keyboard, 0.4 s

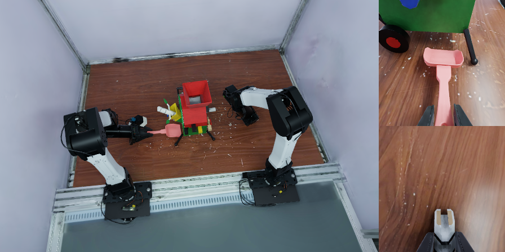R 286 916 511, 53 84 13, 35 -7 -93, 20. L -200 886 427, 88 44 17, 19 -2 -98, 19. Camera 936, -2 89 46, 100 2 0

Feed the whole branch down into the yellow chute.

R> f2 x3 L> f20 w2 i1 x2
